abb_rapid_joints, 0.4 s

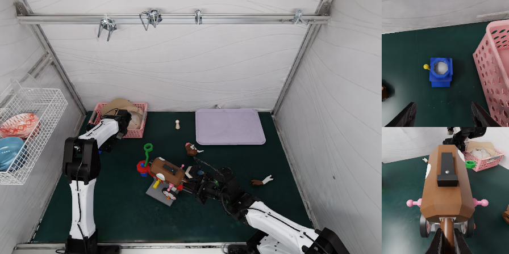R joints 43 59 23 12 -21 -12, 217 -51 167, 43 82 -38, 89 -46 2, 16. L joints -5 133 108 -58 -45 -83, 474 372 74, 14 69 -71, 99 -16 3, 67. Camera -125 -61 900, 65 -1 -76, -1 -100 0
T_ROB_R: MoveAbsJ [42.6,58.8,23.4,12.1,-20.6,-12.3], vmax, fine, tool0;
T_ROB_R: g_MoveTo 15.7;
T_ROB_L: MoveAbsJ [-4.8,133.2,107.6,-57.6,-44.7,-82.9], vmax, fine, tool0;
T_ROB_L: g_MoveTo 67.1;

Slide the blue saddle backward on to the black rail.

T_ROB_R: g_MoveTo 0.0;
T_ROB_L: MoveAbsJ [-4.3,134.1,106.8,-57.4,-45.3,-82.7], vmax, fine, tool0;
T_ROB_L: g_MoveTo 67.4;
